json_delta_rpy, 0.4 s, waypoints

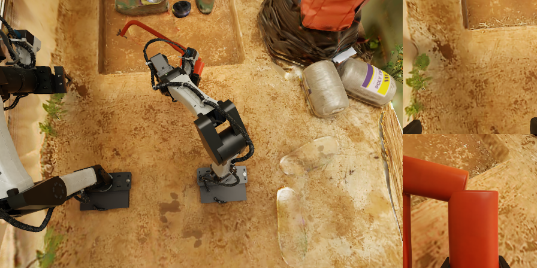R 377 -138 130, 56 -47 -68, -50 -85 18, 36. L 279 273 312, 48 -1 -88, -2 -100 0, 94. Camera -36 -118 853, 25 -4 -97, -6 -100 3

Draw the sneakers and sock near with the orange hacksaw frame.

{"right": {"position": {"x": 43.4, "y": -9.9, "z": 32.0}, "rotation": {"roll": -1.1, "pitch": -7.4, "yaw": -0.4}, "grip": 0.00}, "left": {"position": {"x": -0.1, "y": -0.1, "z": 0.1}}}
